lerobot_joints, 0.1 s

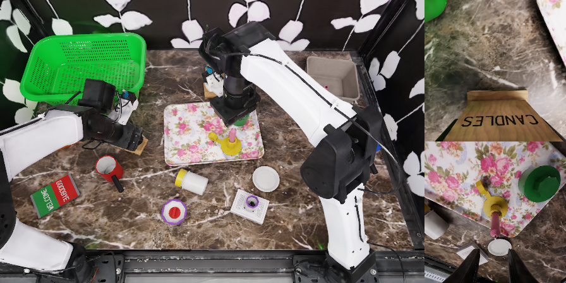R joints 36 127 126 -90 1 0, 347 -63 154, 0 -2 -100, 58 -81 2, 32. L joints -12 95 55 -27 4 11, 354 237 49, 34 -13 -93, -35 -94 1, 76. Camera -3 -2 719, 45 -1 -89, 0 -100 1
{"right_j1.pos": 35.7, "right_j2.pos": 126.9, "right_j3.pos": 125.9, "right_j4.pos": -89.9, "right_j5.pos": 1.3, "right_j6.pos": -0.3, "right_grip.pos": 34, "left_j1.pos": -11.6, "left_j2.pos": 95.3, "left_j3.pos": 54.7, "left_j4.pos": -27.5, "left_j5.pos": 3.9, "left_j6.pos": 11.4, "left_grip.pos": 81}

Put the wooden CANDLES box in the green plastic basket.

{"right_j1.pos": 35.7, "right_j2.pos": 126.9, "right_j3.pos": 125.9, "right_j4.pos": -89.9, "right_j5.pos": 1.3, "right_j6.pos": -0.3, "right_grip.pos": 35, "left_j1.pos": -11.6, "left_j2.pos": 92.2, "left_j3.pos": 58.5, "left_j4.pos": -33.6, "left_j5.pos": 4.0, "left_j6.pos": 11.5, "left_grip.pos": 69}
